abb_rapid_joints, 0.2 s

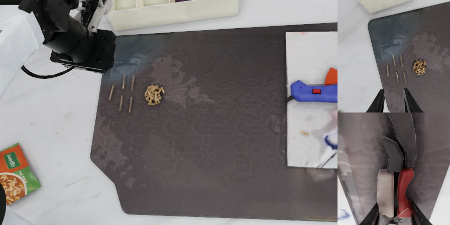R joints -2 105 66 -51 1 -1, 313 -315 20, -1 -1 -100, -2 -100 1, 45. L joints -4 99 80 -57 2 7, 369 274 124, 25 -5 -97, -20 -98 0, 27. Camera 10 11 719, 39 20 -90, 7 -98 -18
T_ROB_R: MoveAbsJ [-1.8,105.2,65.5,-51.1,0.6,-0.5], vmax, fine, tool0;
T_ROB_R: g_MoveTo 44.6;
T_ROB_L: MoveAbsJ [-3.9,98.6,79.9,-57.2,2.1,7.0], vmax, fine, tool0;
T_ROB_L: g_MoveTo 27.4;

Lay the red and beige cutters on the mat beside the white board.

T_ROB_R: MoveAbsJ [-2.0,104.8,65.5,-50.7,0.1,-0.4], vmax, fine, tool0;
T_ROB_R: g_MoveTo 0.0;
T_ROB_L: g_MoveTo 28.1;
